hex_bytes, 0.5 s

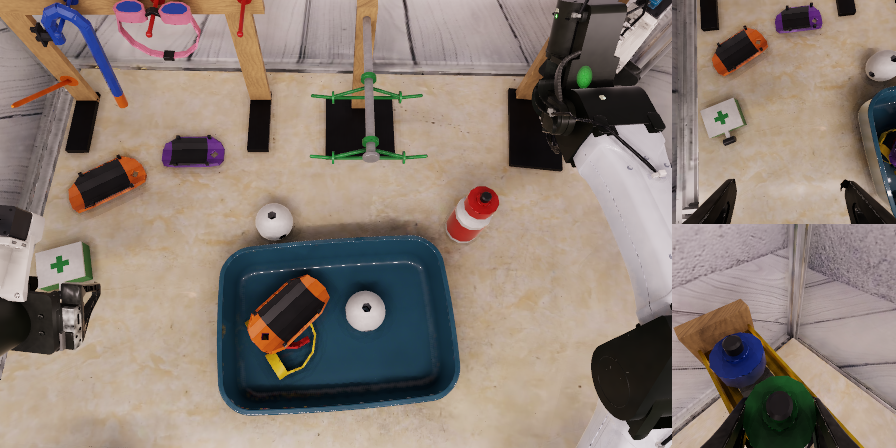R 372 510 424, 64 43 63, 69 4 -72, 46. L -329 530 107, 6 84 54, 99 0 -10, 79. Camera 754, 0 94 34, 100 0 0

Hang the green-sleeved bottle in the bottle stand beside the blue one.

8067C384B800800800AA780080080080080080025D
